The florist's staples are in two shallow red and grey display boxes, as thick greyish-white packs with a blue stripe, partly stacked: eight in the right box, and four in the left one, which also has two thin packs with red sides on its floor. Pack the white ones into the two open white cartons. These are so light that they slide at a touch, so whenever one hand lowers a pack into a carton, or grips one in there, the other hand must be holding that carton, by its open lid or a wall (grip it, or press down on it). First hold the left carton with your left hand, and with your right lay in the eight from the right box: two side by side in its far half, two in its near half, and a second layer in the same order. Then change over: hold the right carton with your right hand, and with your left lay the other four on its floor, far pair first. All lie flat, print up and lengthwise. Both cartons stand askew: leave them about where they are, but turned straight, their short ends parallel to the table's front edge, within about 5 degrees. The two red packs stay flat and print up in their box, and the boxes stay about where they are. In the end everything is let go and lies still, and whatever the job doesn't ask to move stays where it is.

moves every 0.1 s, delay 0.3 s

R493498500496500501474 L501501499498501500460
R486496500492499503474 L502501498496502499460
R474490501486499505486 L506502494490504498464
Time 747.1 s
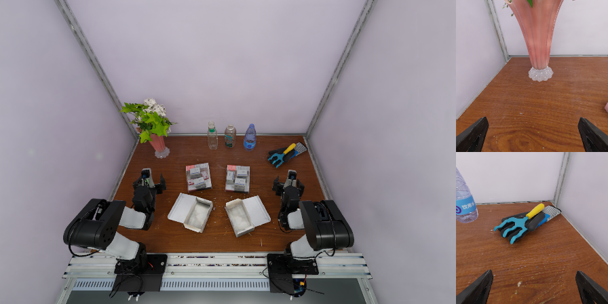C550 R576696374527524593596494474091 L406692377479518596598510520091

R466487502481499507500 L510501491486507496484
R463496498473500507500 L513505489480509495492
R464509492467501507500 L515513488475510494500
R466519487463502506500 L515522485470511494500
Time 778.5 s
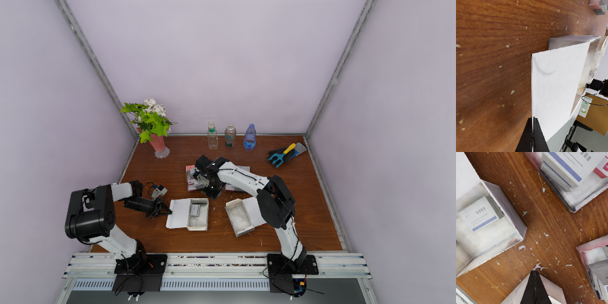C550 R482701353486599504552503585000 L433712337577564498564423500001

R469497471500480505500
R468498472500478505500
R471501476500479505500
R477506480499481504500
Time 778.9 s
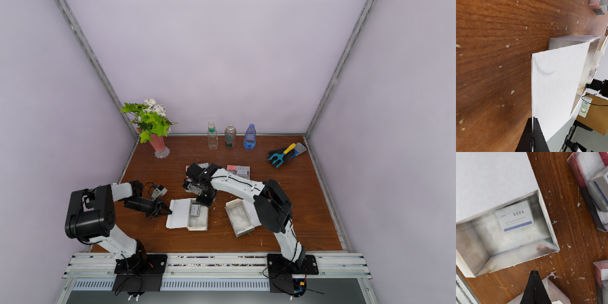C550 R474701344484599503534503594000 L433712337577564498564423500001

R481512483498484503500
R483513486498487503500
R484513488498489503500
R485512488498490503500
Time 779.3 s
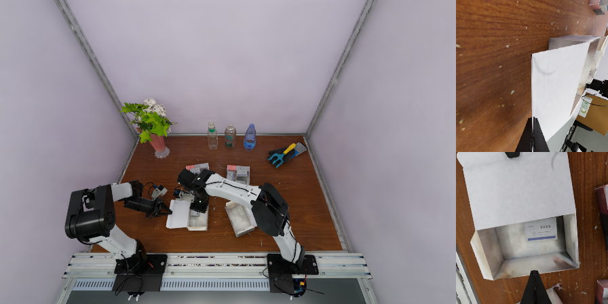C550 R467700337481598501516502599000 L433712337577564498564423500001

R486511488498491503500
R487512488497492502500
R488513488497492502500
R489513488497493502500
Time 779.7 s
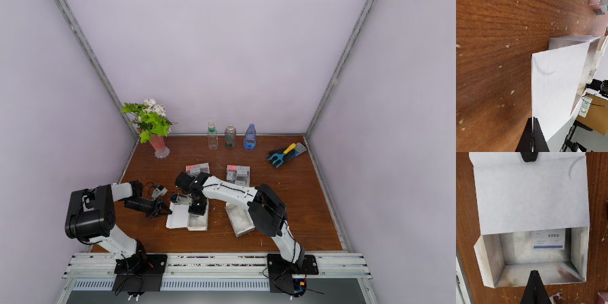C550 R464702336480598500508501600000 L433712337577564498564423500001

R490510489497494502500
R492508490497495502500
R493508491497496502500
R494508492497496501500
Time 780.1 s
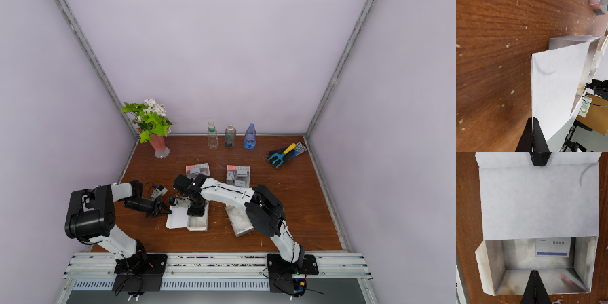C550 R462704335479598500504501600000 L433712337577564498564423500001

R495508492497496501500
R495508491496496501500
R496507492497497501500
R497505494498498501500
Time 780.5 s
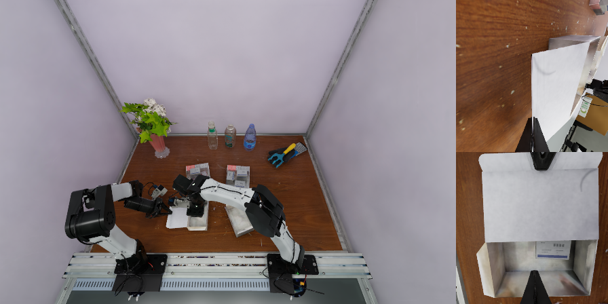C550 R462704334479598500503501600000 L433712337577564498564423500001

R499503497
R501502499
hold
hold
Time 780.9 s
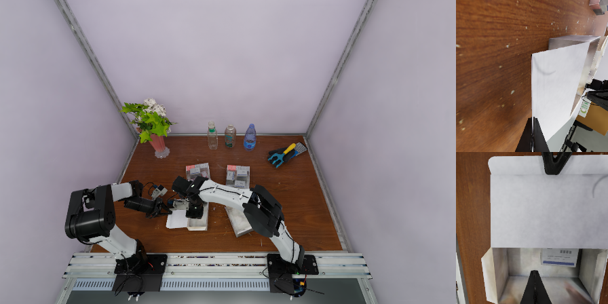C550 R460706333477597497500503600000 L433712337577564498564423500001

hold
hold
hold
R501505501500500498500
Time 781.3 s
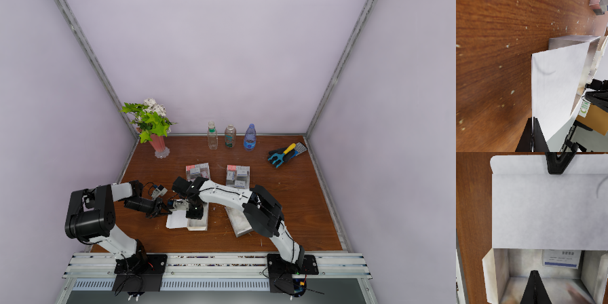C550 R460706332478597496500504600000 L433712337577564498564423500001

R502510501499500497500
R502517501499500496500
R501522502498500496500
R500524502498500496500
R500525502499500496500
R499516502
R499512502500500498500
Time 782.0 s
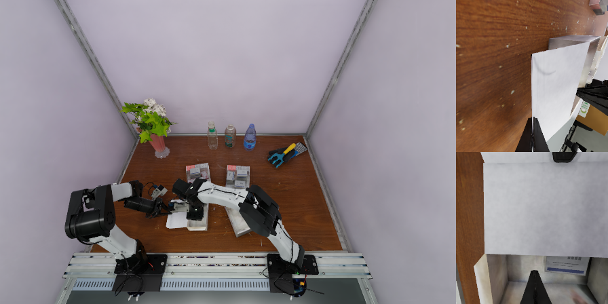C550 R461712332481598494500506600000 L433712337577564498564423500001

R499511502
R499509503
R500508504
R500505506502500499500
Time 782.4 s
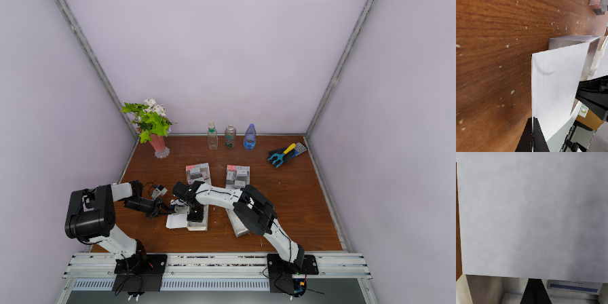C550 R461717332484598493500507600000 L433712337577564498564423500001

R500504508504500499500
R499503511506500499500
R499502513507501499500
R500502512506501499500
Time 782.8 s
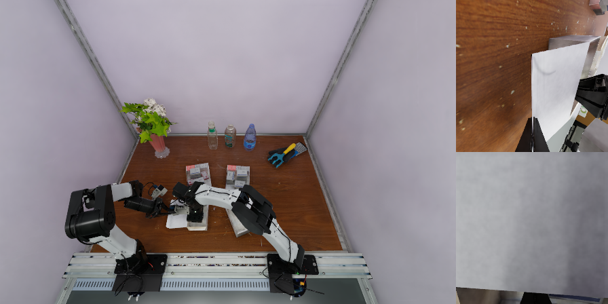C550 R460719332484598493500507600000 L433712337577564498564423500001

R500502512506501499500
R500502512507501499500
R500502512506500499500
R500502511506500499500
